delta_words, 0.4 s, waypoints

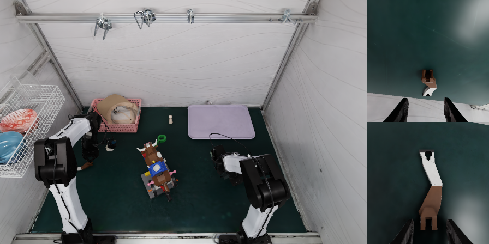R 283 881 410, 63 76 18, 29 -1 -96, 45. L -455 834 490, -32 94 -12, 37 0 -93, 45. Camera 900, 0 76 65, 100 0 0

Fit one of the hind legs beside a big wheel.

R right 0 close 45 L left 1 down 7 away 4 tipaway 1 open 1
